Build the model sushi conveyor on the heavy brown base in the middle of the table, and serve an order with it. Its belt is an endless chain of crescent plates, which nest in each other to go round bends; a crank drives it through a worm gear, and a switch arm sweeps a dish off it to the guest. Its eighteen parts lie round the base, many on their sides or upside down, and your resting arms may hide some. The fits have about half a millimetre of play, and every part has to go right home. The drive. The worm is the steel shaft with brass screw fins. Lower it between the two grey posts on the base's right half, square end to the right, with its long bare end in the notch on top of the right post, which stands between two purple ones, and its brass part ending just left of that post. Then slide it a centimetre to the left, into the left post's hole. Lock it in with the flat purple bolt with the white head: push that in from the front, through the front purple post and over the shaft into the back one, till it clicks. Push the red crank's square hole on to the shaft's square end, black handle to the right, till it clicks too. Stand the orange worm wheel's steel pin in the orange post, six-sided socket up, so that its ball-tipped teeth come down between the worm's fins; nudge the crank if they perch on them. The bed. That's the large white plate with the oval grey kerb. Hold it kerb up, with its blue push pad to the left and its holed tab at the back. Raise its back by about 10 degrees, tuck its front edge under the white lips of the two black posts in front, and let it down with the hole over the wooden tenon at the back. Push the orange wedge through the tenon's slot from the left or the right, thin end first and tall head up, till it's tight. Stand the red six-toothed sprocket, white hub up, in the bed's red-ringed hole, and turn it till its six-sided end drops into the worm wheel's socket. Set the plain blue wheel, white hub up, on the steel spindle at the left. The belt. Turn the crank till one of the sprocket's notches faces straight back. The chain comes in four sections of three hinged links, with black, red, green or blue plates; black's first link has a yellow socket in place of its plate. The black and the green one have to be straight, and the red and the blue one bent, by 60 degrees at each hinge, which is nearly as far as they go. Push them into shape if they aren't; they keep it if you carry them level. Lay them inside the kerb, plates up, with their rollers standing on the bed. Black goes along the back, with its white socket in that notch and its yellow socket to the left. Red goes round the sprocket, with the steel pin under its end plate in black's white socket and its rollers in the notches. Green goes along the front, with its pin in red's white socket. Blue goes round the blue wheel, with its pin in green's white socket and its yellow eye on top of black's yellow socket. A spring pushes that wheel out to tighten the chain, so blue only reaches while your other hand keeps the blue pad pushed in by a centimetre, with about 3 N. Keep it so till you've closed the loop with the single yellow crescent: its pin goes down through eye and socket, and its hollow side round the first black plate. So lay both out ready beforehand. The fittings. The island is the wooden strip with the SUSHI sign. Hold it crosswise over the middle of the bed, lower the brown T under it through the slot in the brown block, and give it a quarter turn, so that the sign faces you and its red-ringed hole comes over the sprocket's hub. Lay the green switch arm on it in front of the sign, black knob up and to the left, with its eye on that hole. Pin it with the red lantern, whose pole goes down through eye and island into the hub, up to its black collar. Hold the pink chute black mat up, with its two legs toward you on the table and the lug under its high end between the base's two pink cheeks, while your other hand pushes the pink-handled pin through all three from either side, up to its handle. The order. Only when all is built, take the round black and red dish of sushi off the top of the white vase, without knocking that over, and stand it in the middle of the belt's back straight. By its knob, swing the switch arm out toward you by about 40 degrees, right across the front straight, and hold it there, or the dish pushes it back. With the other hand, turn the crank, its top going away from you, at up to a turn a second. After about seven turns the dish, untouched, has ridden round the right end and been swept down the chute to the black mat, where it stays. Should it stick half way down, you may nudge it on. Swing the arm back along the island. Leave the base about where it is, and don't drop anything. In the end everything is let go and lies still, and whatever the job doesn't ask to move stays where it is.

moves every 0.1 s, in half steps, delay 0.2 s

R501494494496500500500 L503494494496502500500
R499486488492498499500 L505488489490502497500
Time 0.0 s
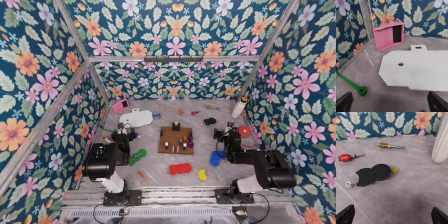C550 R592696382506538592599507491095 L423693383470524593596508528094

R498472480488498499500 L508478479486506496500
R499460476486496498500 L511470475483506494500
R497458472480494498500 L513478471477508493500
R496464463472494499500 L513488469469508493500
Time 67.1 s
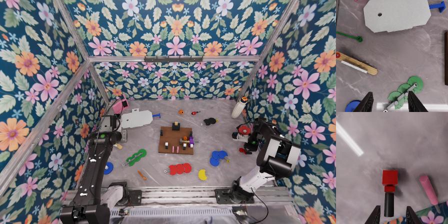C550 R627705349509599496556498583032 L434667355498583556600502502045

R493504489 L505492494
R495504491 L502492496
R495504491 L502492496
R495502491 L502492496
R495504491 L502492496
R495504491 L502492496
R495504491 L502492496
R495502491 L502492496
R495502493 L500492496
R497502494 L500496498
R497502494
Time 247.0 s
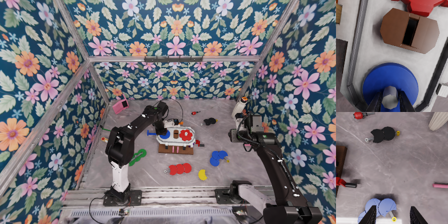C550 R591666356500582557600500500041 L494693372525597507519502402041

hold
L496498502
L496500502
L496500502
L496500502
L496498502
L496498502
L496498502
L496498502
L496498502
L496498502
L498498504
hold
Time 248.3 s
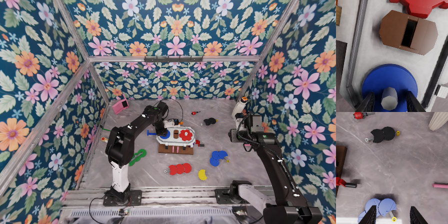C550 R591666356500582557600500500041 L494693372526596507519502402041

hold
hold
R490514503500482502500 L498486502
R479528504502466502500 L496476500
R463550506502440502500 L492466497
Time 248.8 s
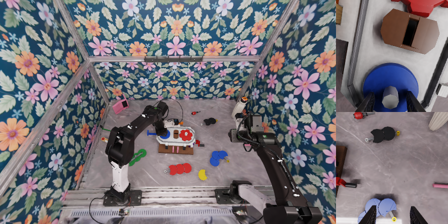C550 R591666356500582557600500501041 L494692373525597507519503402041

R449566507504420504500 L490462495
R436572511508400505500 L487452493
R426576514511388507500 L483444492
R420574515513380507500 L481444490
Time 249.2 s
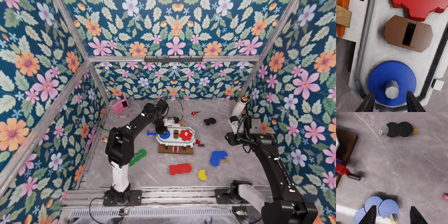C550 R586676356481583552595502531041 L494687373525597507518503402041

R418572513515376510500 L483448488
R422568510517380512500 L471458485500490500500
R427562504517384512500 L460460484502482496500
R435544505521396512500 L438456479507464493500
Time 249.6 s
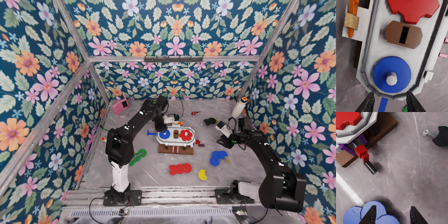C550 R576692358453583532563506577041 L493680372525597507518503402041

R439532503521406514500 L420450475509450491500
R446528496515430514500 L401446471513432487500
R451528489507448511500 L392442474518418484500
R459522486503470510500 L374450472522402480500
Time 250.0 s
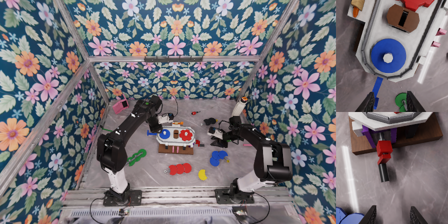C550 R568701361441580512521500598041 L482674367525596514536504407041

R467514490501484508500 L364452475525392477500
R479506494499492508500 L362466475525390477500
R485504488495496508500 L365474479525392477500
R490506483491498509500 L381488485522404478500
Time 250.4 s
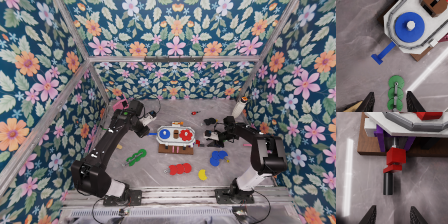C550 R564704361439579508509496600041 L461666360521591535576508436041

R490504481491498509500 L393496488522412482500
R490504479489498509500 L410502492520426484500
R490504479489498509500 L422504496520436486500
R492506477489498507500 L439502501517450490500
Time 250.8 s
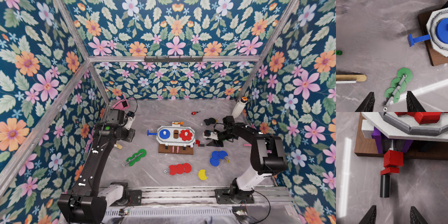C550 R563704362439579509508495600041 L444666354508586550597504476041

R492506477489498507500 L453502505515462492500
R492504477489500507500 L471498509513476495500
R492504477489500507500 L479498510510484497500
R492506477487500507500 L487496511510490499500
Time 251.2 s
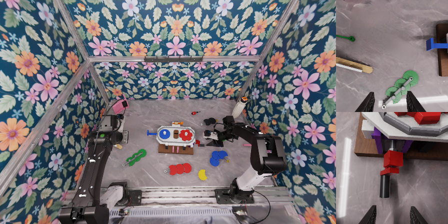C550 R563704362439579509508494600041 L437667353502584554600501496041

R492506477487500507500 L489496511508490499500
R493506475487498507500 L489498509508492501500
R493506475487498507500 L489496509508492501500
R492506477487500507500 L489496509508492501500
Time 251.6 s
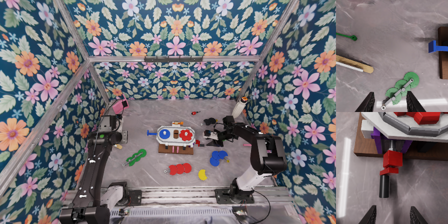C550 R563704362439579509508494600041 L436667353502584554600500497041

R492506477487500507500 L491496509508494501500
R492504477487500507500 L491498509508494501500
R492506477487500507500 L491496509508494501500
R492506477487500507500 L491496509508494501500
R492504477487498507500 L491496509508494501500
R493506475487498507500 L491496509508494501500
R492506477487500507500 L491496509508494501500
R492504477487500507500 L491498507506494501500
R493504475487500507500 L493498505504496500500
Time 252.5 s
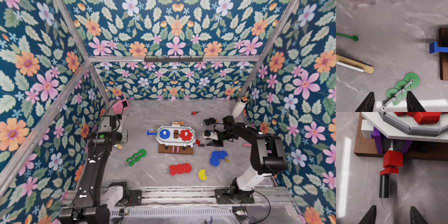C550 R563704362439579509508494600041 L436666354501583556600500498041

R492504477487500507500 L496500504
R492504477487500507500 L496500502
R492504477487500507500
R493506475487500507500
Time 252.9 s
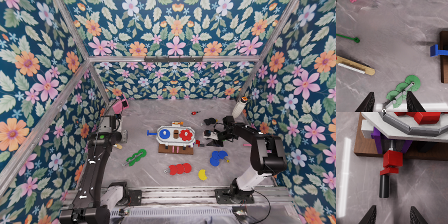C550 R563704362439579509508494600041 L435666354500582557600501500041

R492504477487500507500
R492506477487500507500
R492506477487500507500
R492506477489500507500
R494504477489500507500
R494504477489500507500
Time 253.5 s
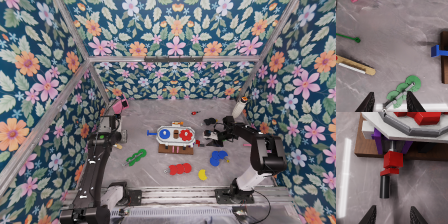C550 R563704362438578509508495600041 L435666354499582557600501500041

R494504479489500505500
R494504479489500505500
R484516480489500505500
R474530481489500505500
R468538482489500505500
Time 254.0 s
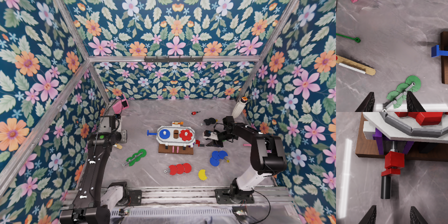C550 R563704361438578509508495600041 L435666354499582557600501500041

R467540486489502505500
R475532493491504505500
R478526496493504505500
R487518495494504503500
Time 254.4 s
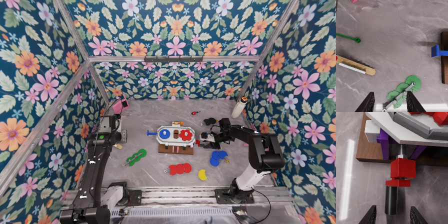C550 R558709360437578506506497600041 L435666354499582557600501500041

R491512493494504503500
R495508489494502503500
R495508487492502503500
R496508485492502503500
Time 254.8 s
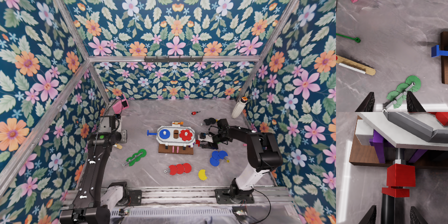C550 R557711361437577508507496600041 L435666354499582557600501500041

R496508483490502503500
R496508483490502503500
R496508483490500503500
R498508484490500503500
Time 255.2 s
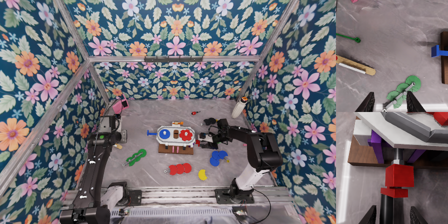C550 R557711361437577508508496600041 L435666354499582557600501500041

R498506484492500503500
R498506486492500503500
R498504486492500503500
R498504486492500503500
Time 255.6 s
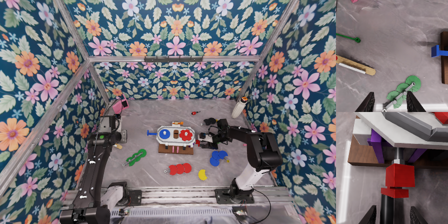C550 R557711361437577507508497600041 L435666354499582557600501500041

R496504485492500503500
R496504485492500503500
R498504486492500503500
R498504486492500503500
R498504486492500503500
R498504486492500503500
R498504486492500503500
R498504486494500503500
R497504488494500501500
R497502490
R499502492
R499502494
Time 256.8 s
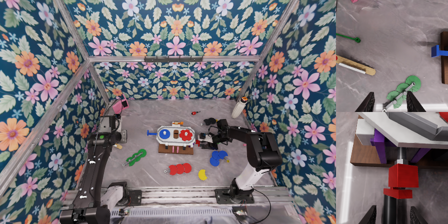C550 R556711360437577506507499600041 L435666354499582557600501500041

R499502494
R499502494
R499502494
R499502494
R499502494
R499502494
R498502496
R498502496
R498502496
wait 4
R498500498500500502494
R500500500500500502494
R500500500500500500488
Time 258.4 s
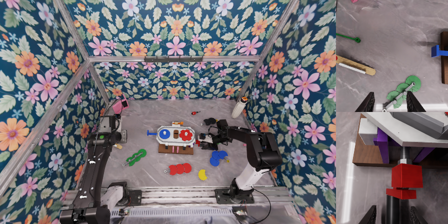C550 R556712359436577505507500600039 L435666354499582557600501500041

R500498502500500500488
R500498502500500500488
R500498502500500500488
R500498502502500500488
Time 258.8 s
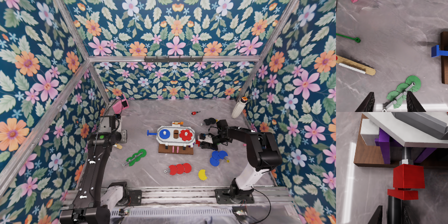C550 R556712359436577504507501600023 L435666354499582557600501500041

R500498504502500500490
R500498504502500500491
R500498504502500500495
R500498504502500500495
